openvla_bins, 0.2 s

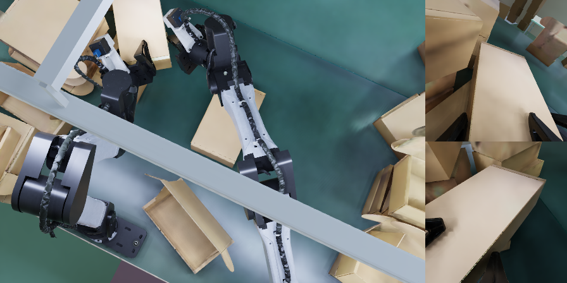R -96 -241 1057, -72 -41 56, 62 -75 24, 0. L -188 -212 1036, 3 -86 51, 90 -20 -39, 69. Camera 1063, 0 -24 -97

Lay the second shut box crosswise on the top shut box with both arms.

125 130 128 128 128 126 0 131 127 128 128 128 128 186
